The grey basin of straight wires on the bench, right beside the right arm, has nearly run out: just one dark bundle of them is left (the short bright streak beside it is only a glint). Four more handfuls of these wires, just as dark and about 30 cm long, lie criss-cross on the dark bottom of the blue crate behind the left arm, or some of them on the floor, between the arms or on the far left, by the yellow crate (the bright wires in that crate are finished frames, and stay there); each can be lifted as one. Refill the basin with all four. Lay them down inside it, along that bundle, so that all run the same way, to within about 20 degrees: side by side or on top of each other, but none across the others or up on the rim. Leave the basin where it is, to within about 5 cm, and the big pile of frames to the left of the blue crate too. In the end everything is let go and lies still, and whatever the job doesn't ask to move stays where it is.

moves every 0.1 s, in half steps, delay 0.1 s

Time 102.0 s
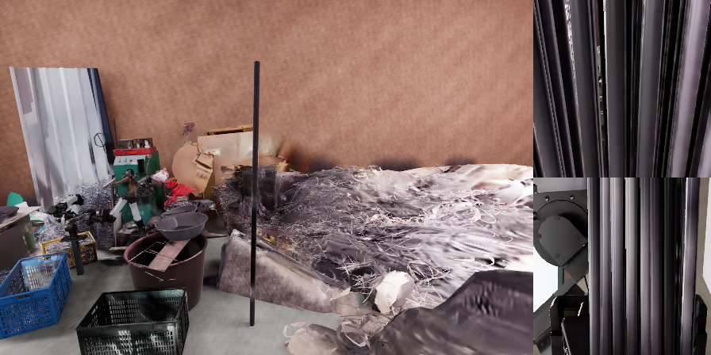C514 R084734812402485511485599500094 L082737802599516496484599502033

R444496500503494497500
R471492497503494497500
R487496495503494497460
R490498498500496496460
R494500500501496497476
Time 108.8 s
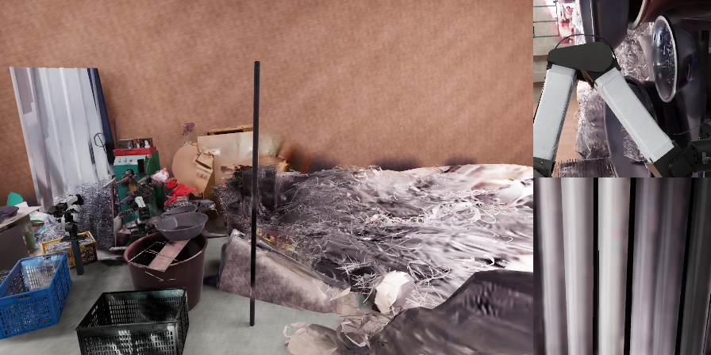C514 R155755905451574546570565470029 L082737803599516496484599502094

R562472518488506470490
R559474517484506472490
R560474519482506473490
R560476519481504475490
R560480520479504476490
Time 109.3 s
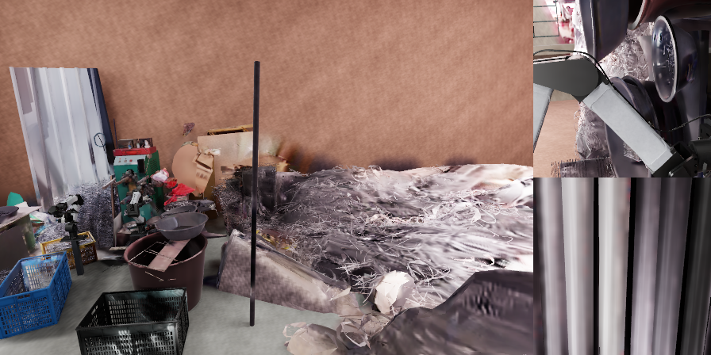C514 R170746914473580553574553458029 L082737803599516496484599502094

R562482520476506480490
R541492509477500486490
R544494508475500487490
R553498508475502487490
R566494512473506487490
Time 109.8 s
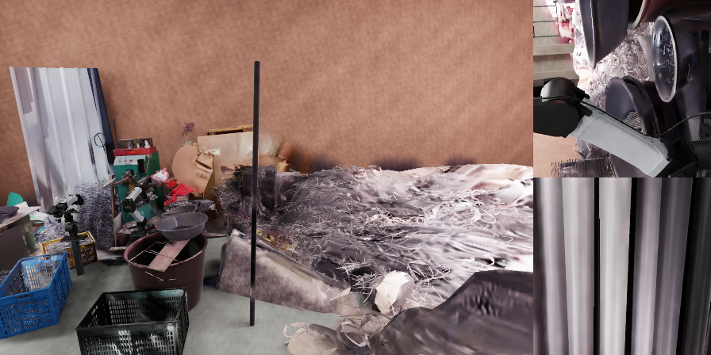C514 R182742922487585550574542448029 L082737803599516496484599502094

R550498505476504490490
R551504503475502491490
R556508500472502494490
R571504503469506493490
R553508502472504496490
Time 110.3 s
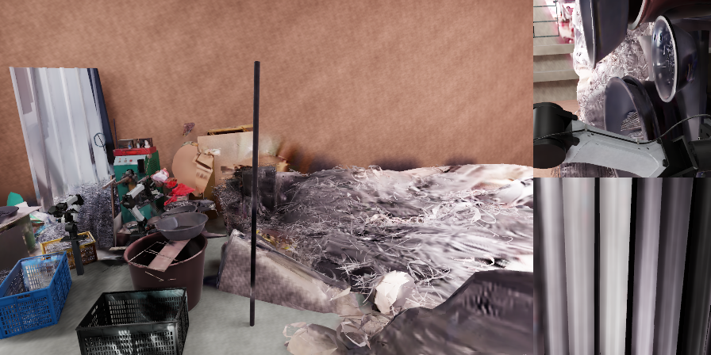C514 R197738927500588547571533438029 L082737803599516496484599502094

R550512496473500498490
R554516490471502499490
R571514494471506499490
R553516493472502501490
R551522487473502503490
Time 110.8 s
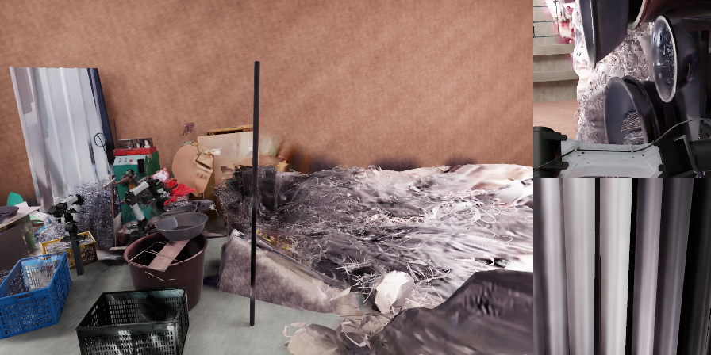C514 R212738931509591541567525430029 L082737803599516496484599502094

R556522483472502505490
R571522483471504503490
R554524484472502505490
R548530480473500507490
R550530475473500507490
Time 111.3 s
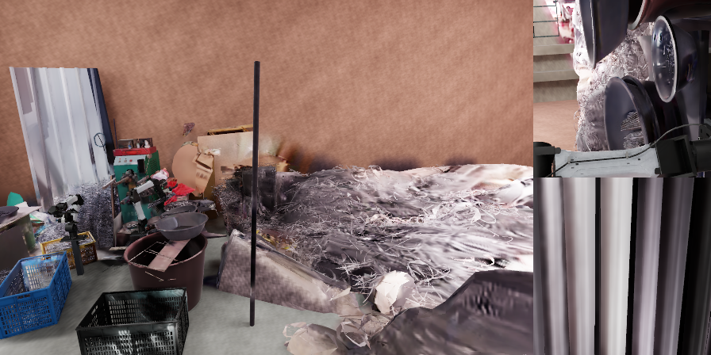C514 R227739932514593535563518425029 L082737803599516496484599502094

R565530473471504508490
R549528473473502509490
R549534471472500512490
R548536465472500512490
R559538460472504512490
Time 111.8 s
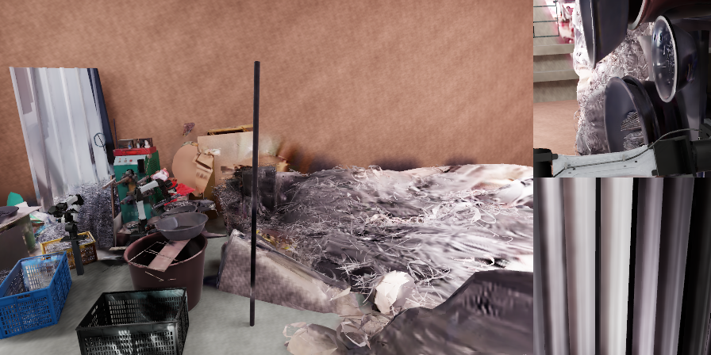C514 R242741930519594529558513420029 L082737803599516496484599502094

R541538463473502513490
R540540462473500513490
R544540460474500515490
R554544454474502515490
R541542457476502514490
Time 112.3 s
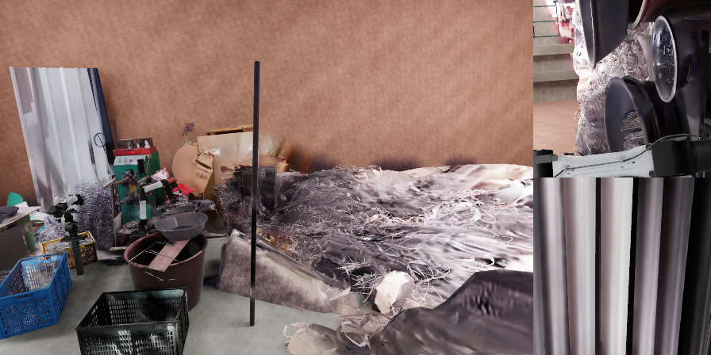C514 R258745925522595521552507415029 L082737803599516496484599502094

R535546453475500517490
R532546452475500517490
R539548449475500519490
R528548452475500519490
R515554457478498520490
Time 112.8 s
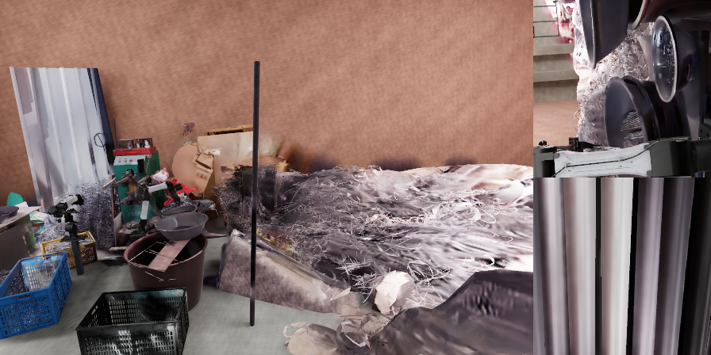C514 R270750920523596515548503412029 L082737803599516496484599502094

R500556463480496519490
R491556467481496521490
R485562469481496523490
R481566469480496526490
R479566470480496526490
